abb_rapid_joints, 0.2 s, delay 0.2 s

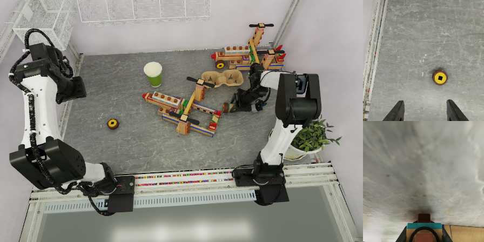R joints -4 108 63 -45 -28 92, 327 -249 23, 4 47 -88, -100 10 0, 31. L joints 17 78 82 -70 3 4, 296 380 242, 39 8 -92, 20 -98 0, 45. Camera -163 7 844, 47 -1 -88, -6 -100 -2
T_ROB_R: MoveAbsJ [-4.5,107.9,63.5,-44.6,-27.7,91.6], vmax, fine, tool0;
T_ROB_R: g_MoveTo 30.8;
T_ROB_L: MoveAbsJ [16.8,78.0,82.2,-70.0,2.8,4.0], vmax, fine, tool0;
T_ROB_L: g_MoveTo 44.8;

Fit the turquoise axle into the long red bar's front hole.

T_ROB_R: MoveAbsJ [-4.1,105.6,65.5,-48.6,-27.2,91.5], vmax, fine, tool0;
T_ROB_R: g_MoveTo 0.0;
T_ROB_L: g_MoveTo 45.1;
